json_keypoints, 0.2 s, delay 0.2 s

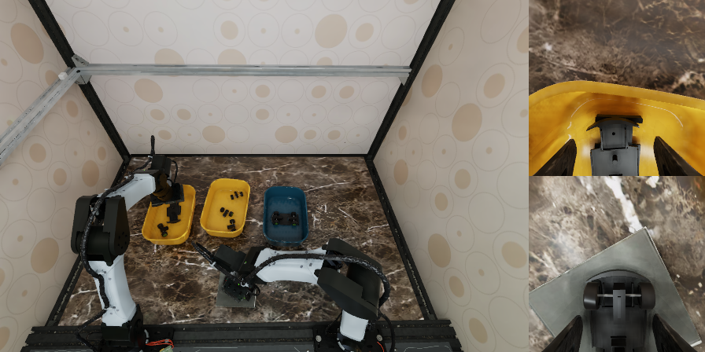R 153 26 21, 14 24 -96, 86 -51 -1, 64. L 468 296 40, 35 6 -94, 20 -98 2, 70. Camera -116 -44 866, 65 -2 -76, -2 -100 2
{"right": {"points": [137.0, -3.5, 136.1, 117.4, 46.9, 21.1, 189.3, 4.2, 20.6]}, "left": {"points": [426.5, 289.6, 152.5, 477.4, 252.6, 41.0, 459.1, 340.3, 39.5]}}

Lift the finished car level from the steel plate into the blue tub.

{"right": {"points": [134.5, -7.0, 123.9, 113.3, 39.8, 7.6, 186.1, -2.5, 7.8]}, "left": {"points": [436.5, 289.0, 136.6, 491.7, 258.6, 26.3, 472.1, 339.8, 25.7]}}
